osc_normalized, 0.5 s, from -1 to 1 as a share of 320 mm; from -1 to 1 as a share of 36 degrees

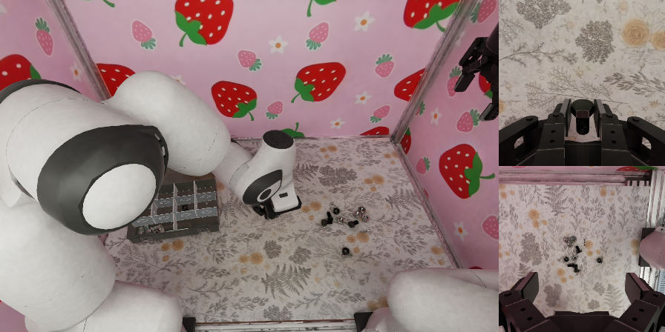R 321 -385 519, 0 0 -100, -100 -1 0, 85. L 328 -9 103, 0 0 -100, -28 96 0, 23. Camera -114 53 866, 64 0 -77, -2 -100 -2

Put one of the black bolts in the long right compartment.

[0.000, 0.000, 0.000, 0.000, 0.000, 0.000, -1.00, 0.036, 0.438, 0.000, 0.005, 0.013, -0.144, 0.99]
